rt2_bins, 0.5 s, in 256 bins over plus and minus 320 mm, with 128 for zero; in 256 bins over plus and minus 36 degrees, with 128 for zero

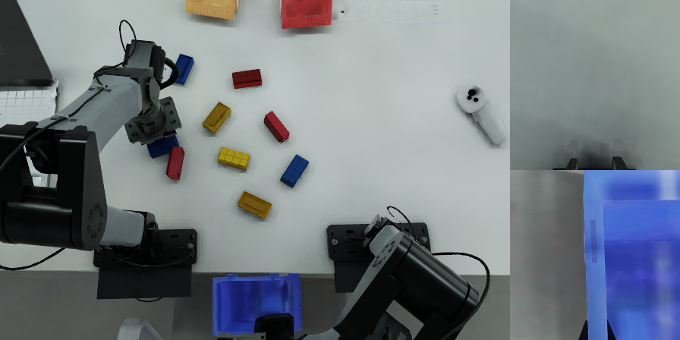R -161 9 252, 24 35 -91, 97 -3 25, 7. L 240 210 330, 10 5 -99, 32 -95 -1, 25. Camera -82 17 1105, 29 -1 -96, -3 -100 0

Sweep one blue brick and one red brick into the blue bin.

0 128 128 128 128 128 128 255 96 111 128 113 167 178 190
